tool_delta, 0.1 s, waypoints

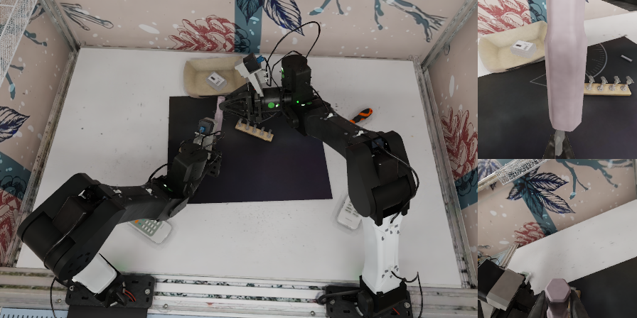R -22 704 468, -99 11 -5, 1 44 90, 19. L -53 804 415, 32 43 84, 94 0 -35, 5. Camera 891, 2 91 42, 100 -2 0

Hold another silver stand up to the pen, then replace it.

R499500499500500500487 L466483476500502500497
